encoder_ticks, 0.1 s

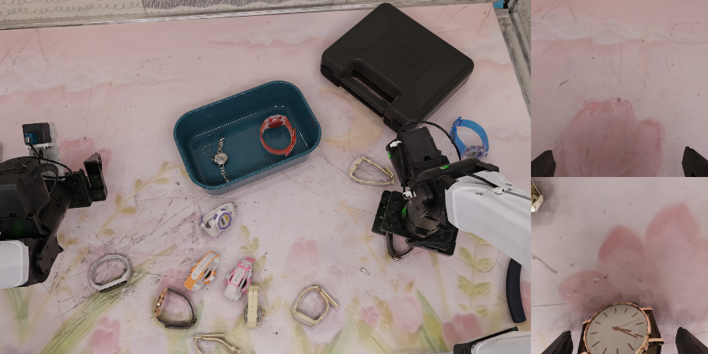R joints 14 85 40 -40 5 37, 233 -264 24, 11 -7 -99, -40 -92 2, 72. L joints -1 92 23 39 -2 -1, 380 304 61, 86 2 -52, 3 -100 1, 89. Camera -20 -24 813, 42 -1 -91, -6 -100 -2
2203,3010,2508,1592,2109,2464,72,2038,3096,2311,2488,2023,2039,89

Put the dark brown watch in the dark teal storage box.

2203,3008,2499,1612,2100,2448,64,2038,3096,2311,2488,2023,2039,89
